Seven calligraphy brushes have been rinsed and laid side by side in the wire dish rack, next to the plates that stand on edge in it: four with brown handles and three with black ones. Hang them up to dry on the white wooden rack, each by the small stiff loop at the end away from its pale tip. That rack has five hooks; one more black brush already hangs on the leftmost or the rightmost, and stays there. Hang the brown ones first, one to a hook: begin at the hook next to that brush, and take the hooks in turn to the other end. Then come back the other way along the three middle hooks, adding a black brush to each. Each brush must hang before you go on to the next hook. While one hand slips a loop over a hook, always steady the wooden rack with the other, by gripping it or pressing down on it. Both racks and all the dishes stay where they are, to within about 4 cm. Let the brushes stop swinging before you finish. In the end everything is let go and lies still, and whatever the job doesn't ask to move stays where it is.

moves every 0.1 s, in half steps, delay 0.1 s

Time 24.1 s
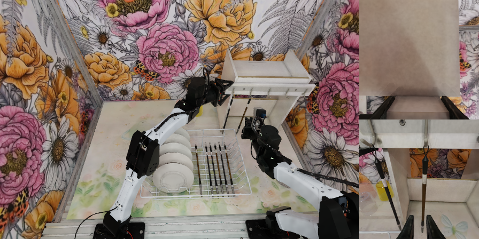C550 R578662384497514599600502503017 L558636409590506544504400504060

R499572445429502496500
R500570441429502496500
R500566436432500495500
R497566434432500495500
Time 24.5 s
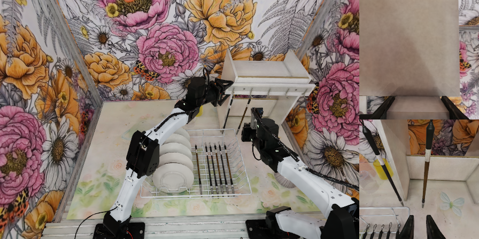C550 R577666379498541591600502502017 L558636409590506544504400504060

R492570434431500497500
R488572433428498497500
R476572433428498497500
R467570432431498497500
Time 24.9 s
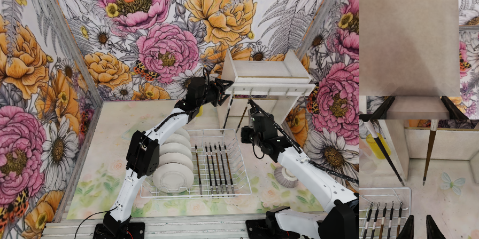C550 R575671373499564577600501501017 L558636409590506544504400504060

R446572435433498498500
R438572437434500496500
R456556446447502497500
R455552448450504497500
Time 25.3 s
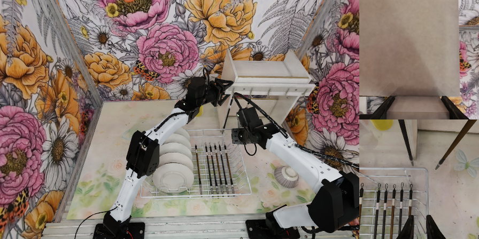C550 R565678369497582557600501504017 L558636409590506544504400504060

R452548448451504495500
R448544455454504494500
R447558452454502494500
R458564450456506496500
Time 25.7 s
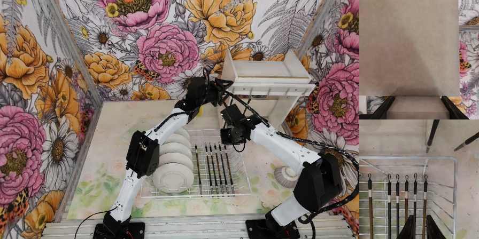C550 R555683368497591542600501503017 L558636409590506544504400504060

R466562453458506495500
R480560457465504495500
R494554461473504495500
R504548464480504494500
